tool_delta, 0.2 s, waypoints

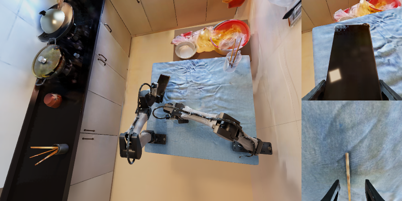R -64 1009 163, 7 100 2, -3 -2 100, 41. L -233 956 354, 33 58 74, 91 1 -41, 81. Camera 1060, -28 92 28, 96 29 0

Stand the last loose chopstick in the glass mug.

R496493500503497499501 L500500500500500500459
